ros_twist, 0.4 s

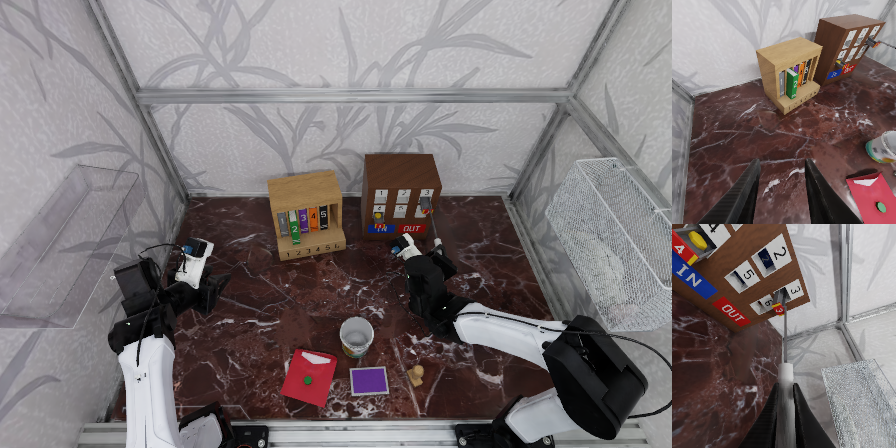R 380 -198 187, 89 -40 -20, -1 -46 89, 16. L 288 316 231, 78 -37 -50, -42 -91 1, 44. Camera -119 59 889, 64 0 -77, -1 -100 0

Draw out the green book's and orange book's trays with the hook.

right_twist: {linear: {x: 0.007, y: 0.007, z: 0.071}, angular: {x: 0.44, y: 0.02, z: 0.02}}
right_gripper: {position: 0.000}
left_twist: {linear: {x: 0.000, y: 0.000, z: 0.000}, angular: {x: 0.00, y: 0.00, z: 0.00}}
left_gripper: {position: 0.045}
